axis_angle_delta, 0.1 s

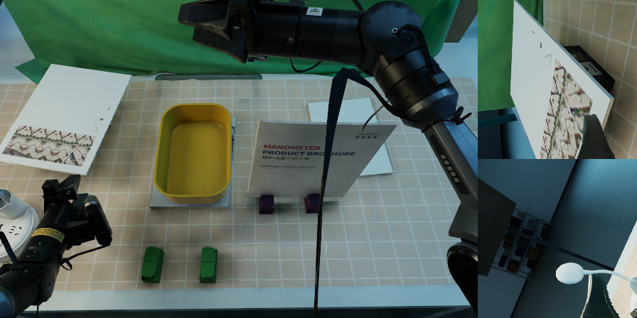R 368 61 442, 25 96 -10, 40 -20 -89, 45. L 301 326 109, 91 4 -41, -41 -6 -91, 42. Camera -4 5 732, 52 1 -86, 1 -100 -1

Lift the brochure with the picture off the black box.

right position: -0.1 0.0 0.0; rotation: -0.37 -0.92 0.10 0.2; gripper: 4.5
left position: 0.3 1.8 -0.6; rotation: 0.45 -0.85 -0.27 4.5; gripper: 4.1
